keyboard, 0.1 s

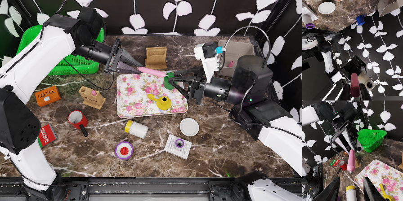R 73 433 291, -90 18 40, 44 41 80, 37. L -36 452 338, 92 34 -20, 32 -35 88, 15. Camera 719, 1 89 45, 100 -1 0

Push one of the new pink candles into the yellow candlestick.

R> a10 w2 L> x15
